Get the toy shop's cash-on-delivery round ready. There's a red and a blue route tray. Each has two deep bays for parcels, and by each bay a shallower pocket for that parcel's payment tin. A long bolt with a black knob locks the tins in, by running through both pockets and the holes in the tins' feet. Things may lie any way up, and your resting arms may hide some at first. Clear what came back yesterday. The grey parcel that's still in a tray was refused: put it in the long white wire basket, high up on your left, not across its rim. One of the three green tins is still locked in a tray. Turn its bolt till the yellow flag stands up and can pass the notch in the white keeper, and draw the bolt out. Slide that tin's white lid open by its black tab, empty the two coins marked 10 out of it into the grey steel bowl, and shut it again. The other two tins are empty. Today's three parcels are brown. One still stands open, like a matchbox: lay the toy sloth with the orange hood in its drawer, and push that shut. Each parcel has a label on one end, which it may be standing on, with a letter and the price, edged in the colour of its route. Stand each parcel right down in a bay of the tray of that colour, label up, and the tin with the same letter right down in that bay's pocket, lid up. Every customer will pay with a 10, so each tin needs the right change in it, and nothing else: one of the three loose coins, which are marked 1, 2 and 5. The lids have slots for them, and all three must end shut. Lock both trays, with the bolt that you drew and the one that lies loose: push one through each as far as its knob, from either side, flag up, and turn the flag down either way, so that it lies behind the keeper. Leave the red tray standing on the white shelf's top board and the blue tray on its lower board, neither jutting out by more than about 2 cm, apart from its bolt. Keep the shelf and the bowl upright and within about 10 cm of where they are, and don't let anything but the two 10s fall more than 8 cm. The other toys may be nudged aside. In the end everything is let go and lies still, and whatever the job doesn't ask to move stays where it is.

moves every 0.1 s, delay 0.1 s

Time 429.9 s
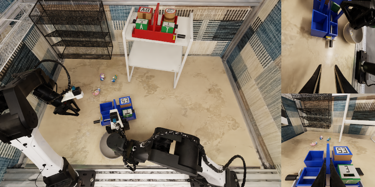C559 R469663324478508597598500522008 L422665321561576479522458412029

L500485490500503501500
L500485490
L500486491
L500490494
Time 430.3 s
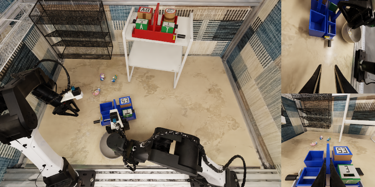C559 R469663324478508597598500522008 L422663319561576478520458411029

L500495496
hold
hold
hold
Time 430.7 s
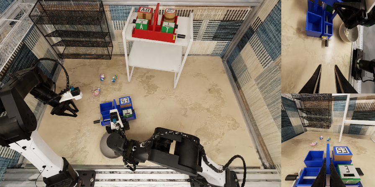C559 R469663324478508597598500522008 L422661318560576477520458411029

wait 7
R501498501
R501496500500500499493
R502488501500500498493
R504479501499500497493
R511465504499501497493
R519453506499502497493
R531444511500505500493
R541444514501509501493
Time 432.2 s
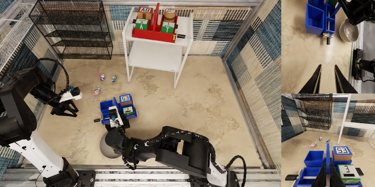C559 R472653325479510597598497521008 L422661318560577477520458411029

R548450516501512500493
R553457517500514498493
R555461517499514497493
R555462518499514498493
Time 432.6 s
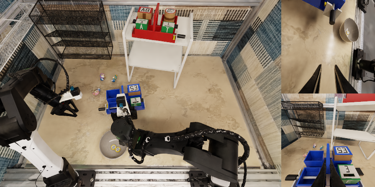C559 R484638331489509599599498511008 L422662318560577477520458411029

R553464521500514499493
R552468523500513500493
R548474524500512500493
R544477522500511500493
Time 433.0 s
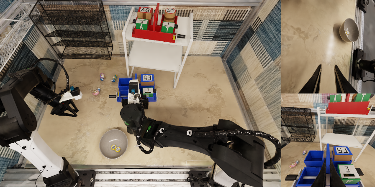C559 R498628340502509600600497498008 L422662318560577477520458411029

R535479517500508501493
R528478513501506501493
R522477511502505503493
R518475510502504504493
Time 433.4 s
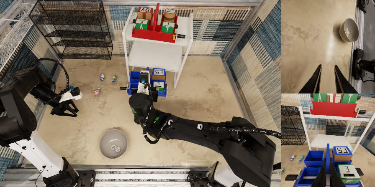C559 R508626346511510599599495489008 L422662318560577477520458411029

R516474508503503504493
R514474506503502504493
R511475503503502504493
R513474505504503505493
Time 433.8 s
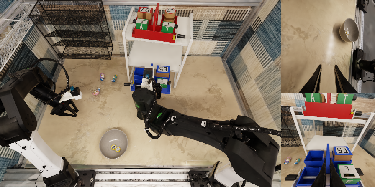C559 R511624349514510599599495487008 L422662318560577477520458411029

R515472506504503505493
R514474505504503505493
R511475502504502505493
R506477499504501505493
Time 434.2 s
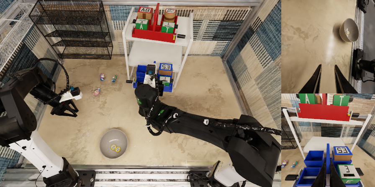C559 R513623351516510598599495484008 L422662318560577477520458411029

R504478497504500505493
R504479498504500504493
R504479497504500505493
R504480498503500504493
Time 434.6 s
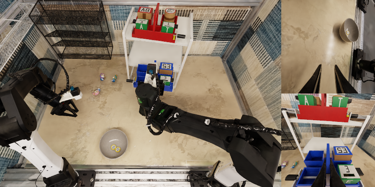C559 R514621351516509598599496484008 L422662318560577477520458411029

R503486499502500503493
R501494500
R500502500
R500506501
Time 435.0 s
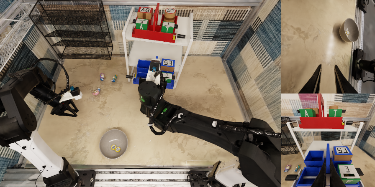C559 R515616351516506598599501484008 L422662318560577477520458411029

R500506501
R500506501
R500505501
R499505501
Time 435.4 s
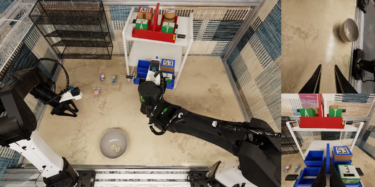C559 R515616351516507598599500484008 L422662318560577477520458411029

R499504500
R499504500
R499504500
R499504500
R498504505
R498504509500499500493
R499505519
R499505528
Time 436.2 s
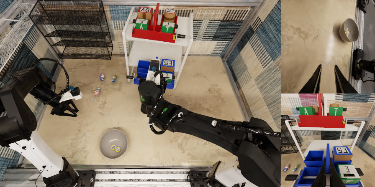C559 R515618353516508598599499484008 L422662318560577477520458411029

R499502535
R499498538
R500495539502498502493
R500494539502498502493
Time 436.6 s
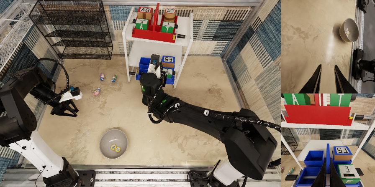C559 R517621363517510598598498483008 L422662318560577477520458411029

R501494539502498501493
R501496537
R498497525
R498497522
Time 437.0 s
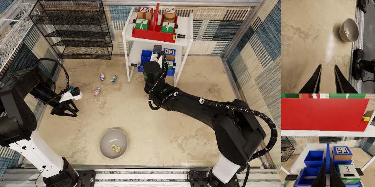C559 R519621375518509598598500482008 L422662318560577477520458411029

R498495521
R498495520502499500493
R500496519
R501497516502500500493
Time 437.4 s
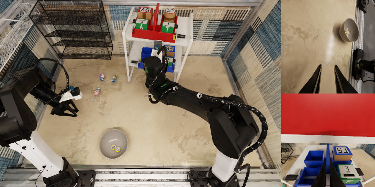C559 R520622381517510598599500483008 L422662318560577477520458411029

R500497513
R500500510502500500493
R499502508
R499505506
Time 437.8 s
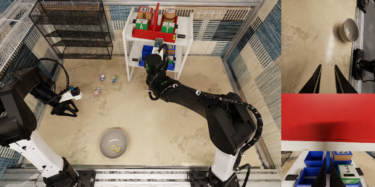C559 R520622384517509598599500483008 L422662318560577477520458411029

R499507505
R499508504
R499510504
R499509503
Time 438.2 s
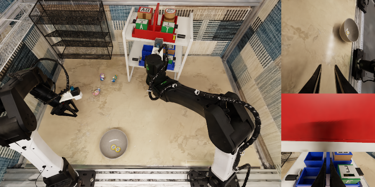C559 R520622384517508598599501483008 L422662318560577477520458411029

R499509503
R499509503
R499509503
R499509503
R499509502
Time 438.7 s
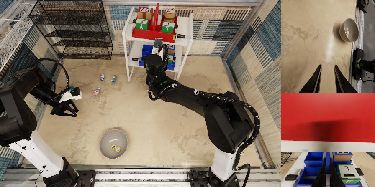C559 R520622385517508598599500483008 L422662318560577477520458411029

R500509502
R500509502
R500509501
R500509500
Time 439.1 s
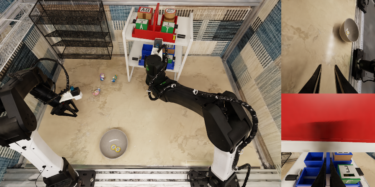C559 R520622385517506598599500483008 L422662318560577477520458411029

R500509500
R500509500
R500509500
R501508500
R501508500
R501508500
R501508500
R501508500498501500516 L500500500500500500540
R501508500498501500516 L499500500500500500540
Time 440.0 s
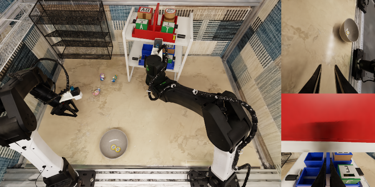C559 R520622385517506598599501483009 L422662318560577477520458411039

R500507499498501499513 L500500500500500500540
R498499498498500497500 L500500500500500500526
R498491493500500497500 L500500500500500500516
R499490490500501497500
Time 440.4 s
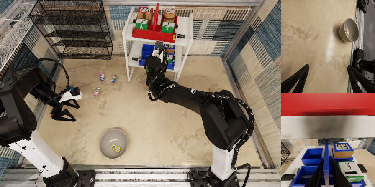C559 R521627386518509598598502482023 L422662318560577477520458411094

R500488481501502498500
R499485472501503498500
R497479460502503499500
R497471453504503501500
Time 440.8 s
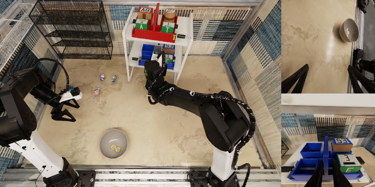C559 R520631381518511598598499482023 L422662318560577477520458411094

R500470463505503502500
R502472463505504502500
R501476461504504502500
R502480459503504501500
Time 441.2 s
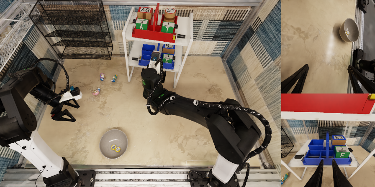C559 R518628368519510598598498481023 L422662318560577477520458411094

R498478460504503502500
R500478466504503502500
R502481471503503501500
R503482475503503501500
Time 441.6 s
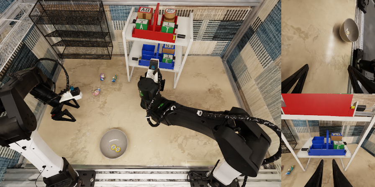C559 R516626358519509598598498481023 L422662318560577477520458411094

R503483479502502501500
R504484483502502501500
R503485486502501501540
R502486486502501501540
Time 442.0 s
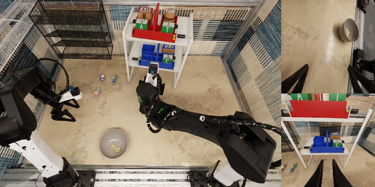C559 R515625354519509598598499481033 L422662318560577477520458411094

R500487486501500500540
R499486486501500501532
R500485486501499501521
R502486488501500500506
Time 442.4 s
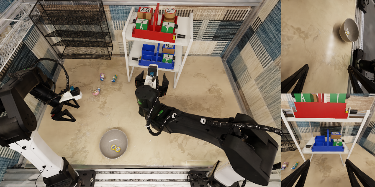C559 R514625351517509598598500483093 L422662318560577477520458411094

R503488491
R503489493
R503490494
R504490494
R503490494
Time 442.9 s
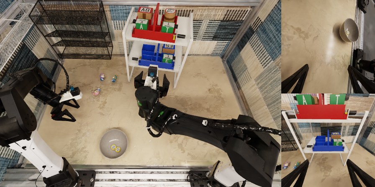C559 R514624350517509598599501483093 L422662318560577477520458411094

R503490495
R502493497
R501497499
hold
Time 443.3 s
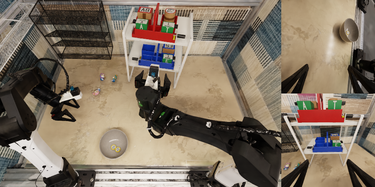C559 R514621349518508598598502482093 L422662318560577477520458411094

hold
hold
hold
hold
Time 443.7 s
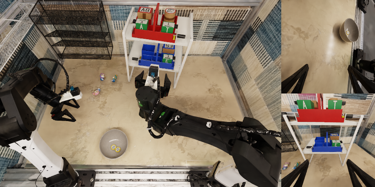C559 R515621349518508598598500482093 L422662318560577477520458411094

hold
hold
hold
hold
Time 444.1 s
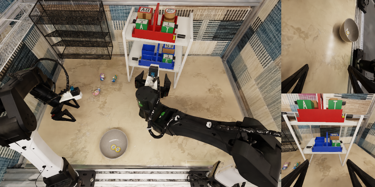C559 R515621349518508598598500482093 L422662318560577477520458411094

hold
hold
hold
hold
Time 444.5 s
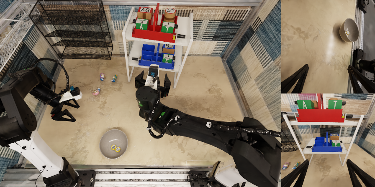C559 R515621349518508598598500482093 L422662318560577477520458411094

hold
hold
hold
hold
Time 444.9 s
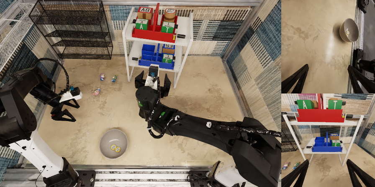C559 R515621349518508598598500482093 L422662318560577477520458411094

done
